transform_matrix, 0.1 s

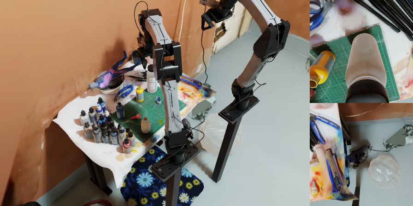R 269 -255 302, 44 0 -90, 0 -100 0, 92. L 360 21 167, 1 0 -100, -24 -97 0, 65. Camera -404 688 1018, 50 -45 -74, -67 -74 0
right matrix: 0.897 -0.003 0.442 0.269 -0.004 -1.000 0.002 -0.255 0.442 -0.003 -0.897 0.302; gripper: 0.092
left matrix: 0.971 -0.238 0.005 0.360 -0.238 -0.971 -0.003 0.021 0.006 0.002 -1.000 0.167; gripper: 0.065

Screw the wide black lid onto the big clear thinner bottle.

right matrix: 0.897 -0.003 0.443 0.269 -0.004 -1.000 0.002 -0.255 0.443 -0.003 -0.897 0.302
left matrix: 0.971 -0.239 0.000 0.360 -0.239 -0.971 0.000 0.020 0.000 0.000 -1.000 0.165; gripper: 0.066
